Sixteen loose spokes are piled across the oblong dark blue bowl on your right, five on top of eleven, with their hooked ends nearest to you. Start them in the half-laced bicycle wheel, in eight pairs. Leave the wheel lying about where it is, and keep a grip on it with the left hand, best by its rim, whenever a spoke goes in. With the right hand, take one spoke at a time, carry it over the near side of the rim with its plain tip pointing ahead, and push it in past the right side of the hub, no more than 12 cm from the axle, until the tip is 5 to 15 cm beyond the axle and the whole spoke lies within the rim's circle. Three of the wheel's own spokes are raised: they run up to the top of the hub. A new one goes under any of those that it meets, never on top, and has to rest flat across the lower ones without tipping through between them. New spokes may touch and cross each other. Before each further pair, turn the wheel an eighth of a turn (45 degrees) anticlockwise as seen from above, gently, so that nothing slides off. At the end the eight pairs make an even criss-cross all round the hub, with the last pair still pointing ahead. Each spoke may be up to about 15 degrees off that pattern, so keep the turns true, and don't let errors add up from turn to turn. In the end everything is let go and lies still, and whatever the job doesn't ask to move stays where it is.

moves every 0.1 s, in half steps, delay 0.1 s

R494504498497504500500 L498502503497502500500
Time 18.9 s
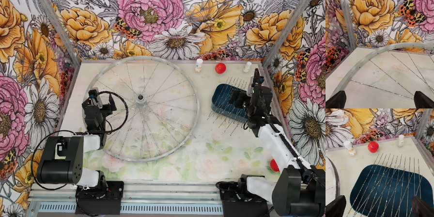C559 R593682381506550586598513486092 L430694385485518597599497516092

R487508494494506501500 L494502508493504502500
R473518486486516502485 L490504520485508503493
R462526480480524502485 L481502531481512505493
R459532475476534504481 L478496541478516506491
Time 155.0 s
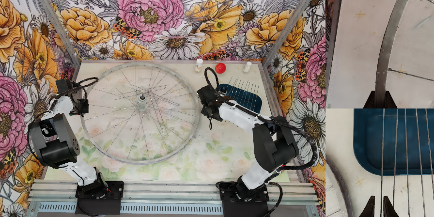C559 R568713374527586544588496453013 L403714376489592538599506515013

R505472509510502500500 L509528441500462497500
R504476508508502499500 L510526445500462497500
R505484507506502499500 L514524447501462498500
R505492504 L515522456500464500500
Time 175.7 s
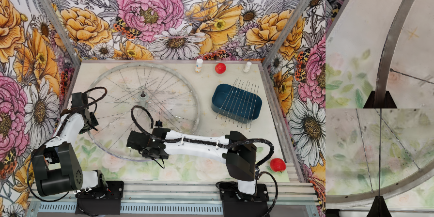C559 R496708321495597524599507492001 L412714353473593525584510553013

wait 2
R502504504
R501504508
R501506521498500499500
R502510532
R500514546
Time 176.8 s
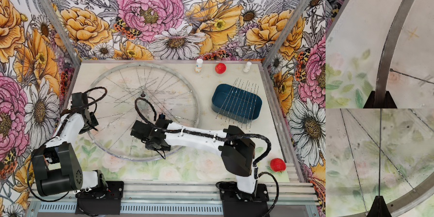C559 R499711332498597525599505490001 L412714353473593525584510553013

R485512539506494502500
R486512537506496502500
R488514539506496502500
R487510533
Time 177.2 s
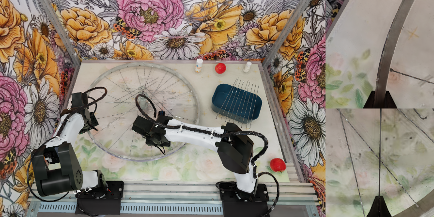C559 R499713337497596526599506491001 L412714353473593525584510553013

R487508530
R487506526
R486506524
R486504524504498501500
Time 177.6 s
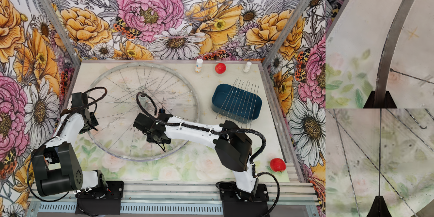C559 R499715341498596527599505491001 L412714353473593525584510553013

R485504526
R486502522
R487502520
R486502517
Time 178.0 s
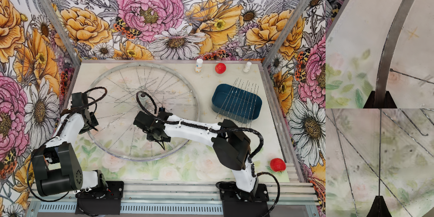C559 R499716343498596528600505491001 L412714353473593525584510553013

R486500514
R486500512
R487500510
R485498509
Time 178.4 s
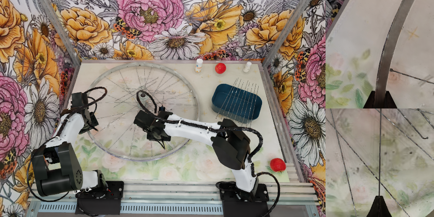C559 R499716344498596528600504492001 L412714353473593525584510553013

R485500509
R489500507
R495500503
hold
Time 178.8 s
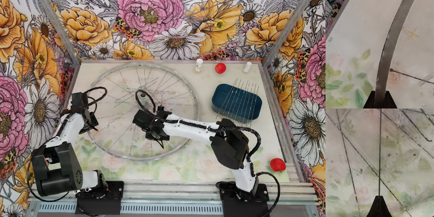C559 R498716345497596529600505492001 L412714353473593525584510553013

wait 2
R499504502
R497508500503500500500
R497512500
R497516498504500501500
R498518496503500500514
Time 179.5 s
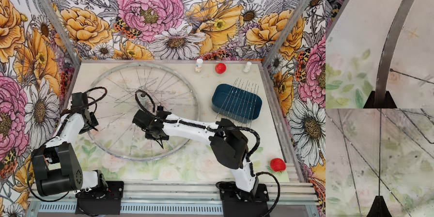C559 R497716346496595530600506492001 L412714353473593525584510553013

R502520491501500498507
R506520489500500497506
R507518488
R508518486
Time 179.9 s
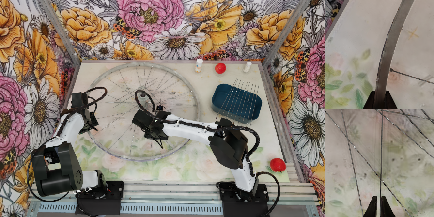C559 R496717347495595532599508492009 L412714353473593525584510553013

R508516486
R508516486
R509512489
R503504492 L500500500500500500509
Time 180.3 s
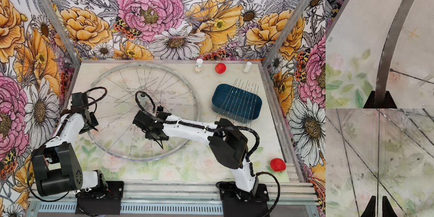C559 R497718346496595532599507492011 L412714353473593525584510553013

R501498493
R501486496 L500500500500500500521
R502476497 L500500500500500500521
R505452504 L500494500500500500515
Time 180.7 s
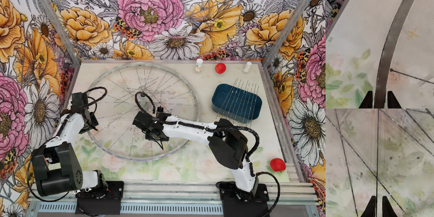C559 R497719346497595531600506492011 L412714353473593525584510553027

R507428508 L500488500
R523416526503506502500 L499468502
R543414539504510501500 L499448504
R544428535504508501500 L499450504
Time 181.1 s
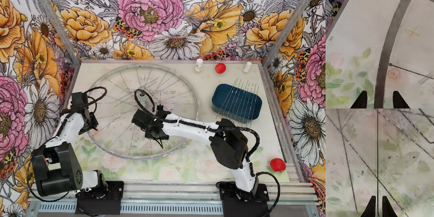C559 R498715346498595530600504492011 L412712353473593524584511553036

R557436544508510499509 L498460506502504501500
R560444550510510500508 L498474503497506500500
R572450557513512500500 L497474508496508499500
R563458547510510500500 L497478510498508499500
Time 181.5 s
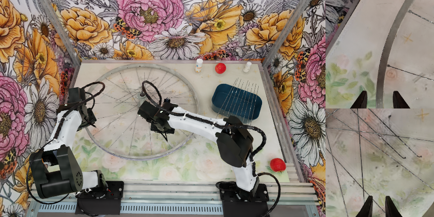C559 R506710353503595532599502485019 L412706355472592526584510553036

R565462543511512499500 L496488518497514498500
R562464544511510499500 L496500522494518495500
R575464547512512497500 L494502531494522495500
R565462543513510500500 L496502528495520496500
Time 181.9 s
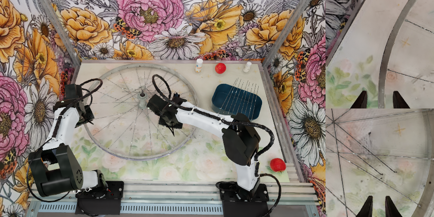C559 R517710359508594534597499478019 L410703357473593527586510550036

R566460542514512501500 L498500532497522498500
R567460538516510500500 L496500538498524496500
R580462540516514500500 L493500545498526496500
R564462535516510500500 L494500536500520497500
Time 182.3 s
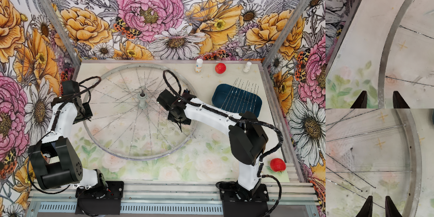C559 R528709364514592536596497471019 L409703361477593527590510543036

R565462531516510500500 L498500539500522497500
R569464526517510501500 L497500543501524496500
R584464526517512498500 L492500552501528496500
R575464528516512500500 L494502543501524496500
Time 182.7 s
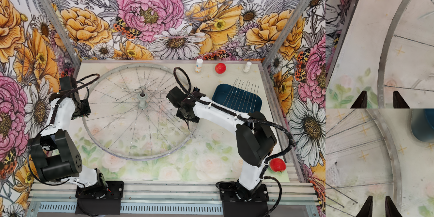C559 R539708367519591538593496464019 L407703366480594528593510535036

R573464527518512499500 L497502549501526496500
R574468522518510499500 L500502556501528496500
R588472518517512498500 L496504563501530496500
R566468519516510500500 L499506547501524496500
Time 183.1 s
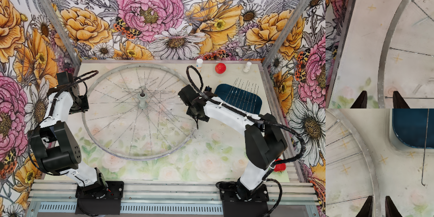C559 R551708369524588540590495457019 L406703373483594530596509525036

R565472518516508500500 L500508548501526496500
R569478516517508498500 L501508557499528494500
R585486511515510497500 L498508570499532494500
R573482514515508497500 L500510556498526496500
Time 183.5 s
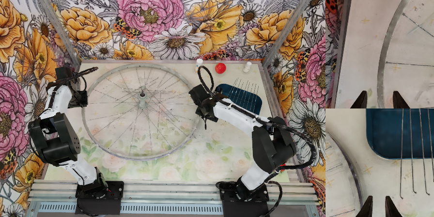C559 R563709370529587541587495451019 L404703381487594531599508515036

R548488517516504500500 L505514558497532495500
R529498518514498501500 L511516567495536493500
R519494515513498503500 L511514560496532492500
R512486514510498503500 L517518559496532492500
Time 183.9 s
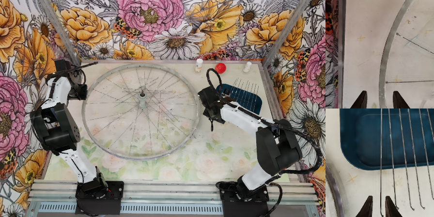C559 R571712370532585542585493448019 L403704392491594533600508503036

R502474517512498504500 L522520556493536492500
R500472516512498504500 L524518570495538491500
R502472514509500505500 L527522572495538491500
R501474511509500505500 L536524561492538491500
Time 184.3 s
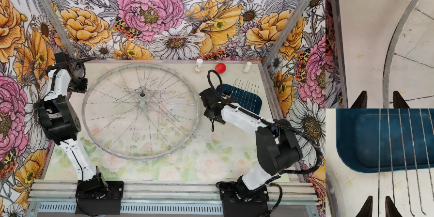C559 R572713370532585543585494448019 L402704402496594533599507490036

R503478510508500503500 L544524555492538491500
R499484507506500502500 L547524547492536491500
R499492504 L544524537492532491500
L537524521492526491500
